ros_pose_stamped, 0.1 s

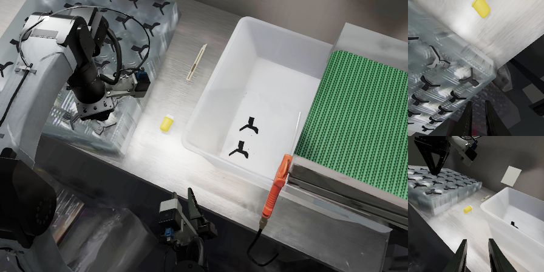R 272 98 123, 85 51 -12, 52 -81 25, 31. L 366 329 151, -4 2 -100, -73 -69 1, 19. Camera 151 0 781, 36 15 -92, 38 -93 0
right_pose: {position: {x: 0.2723, y: 0.0983, z: 0.1230}, orientation: {x: -0.689, y: -0.291, z: -0.657, w: 0.094}}
right_gripper: {position: 0.0309}
left_pose: {position: {x: 0.3658, y: 0.3293, z: 0.1505}, orientation: {x: -0.918, y: 0.396, z: 0.024, w: 0.003}}
left_gripper: {position: 0.0194}

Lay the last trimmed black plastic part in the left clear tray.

finished: true
